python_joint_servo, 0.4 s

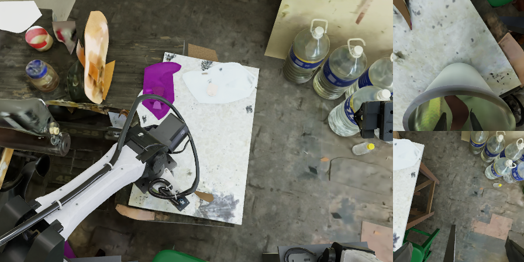R joints -13 77 99 -85 -5 -11, 273 -354 330, 47 -2 -88, -1 -100 1, 92. L joints -42 102 72 -62 -2 99, 237 107 87, 1 5 -100, -64 77 3, 21. Camera 51 3 915, 34 -1 -94, -5 -100 -1
right.servo_j([-0.220, 1.340, 1.729, -1.477, -0.083, -0.187])
right.gripper.move(0.092)
left.servo_j([-0.734, 1.775, 1.261, -1.086, -0.035, 1.725])
left.gripper.move(0.021)

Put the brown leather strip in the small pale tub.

left.servo_j([-0.727, 1.816, 1.259, -1.075, -0.028, 1.741])
left.gripper.move(0.017)
